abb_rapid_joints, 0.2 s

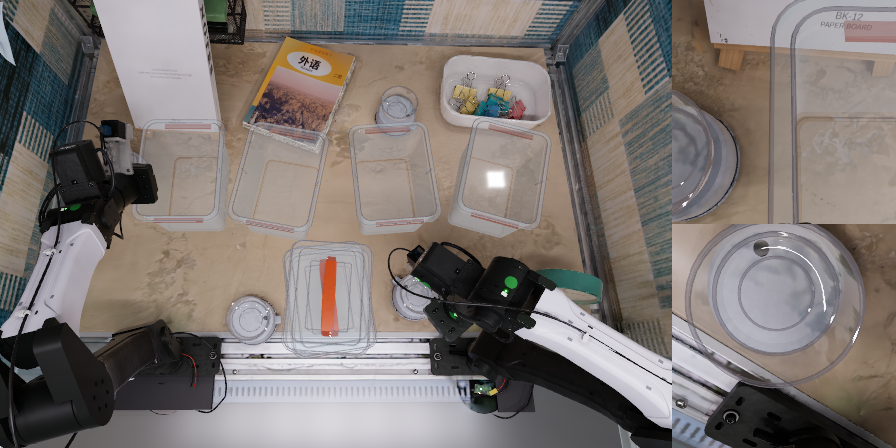R joints 54 55 48 -82 1 16, 76 -208 124, 1 1 -100, 62 -79 0, 0. L joints 14 72 40 -16 12 7, 339 355 116, 67 -4 -74, 1 -100 6, 2. Camera 1 3 877, 30 -2 -96, 0 -100 3
T_ROB_R: MoveAbsJ [53.9,54.7,47.5,-81.8,1.0,15.9], vmax, fine, tool0;
T_ROB_R: g_MoveTo 0.0;
T_ROB_L: MoveAbsJ [14.5,72.3,40.4,-15.8,12.3,7.2], vmax, fine, tool0;
T_ROB_L: g_MoveTo 2.4;

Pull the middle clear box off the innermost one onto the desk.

T_ROB_L: MoveAbsJ [14.4,72.7,40.6,-15.7,13.1,7.3], vmax, fine, tool0;
T_ROB_L: g_MoveTo 0.0;
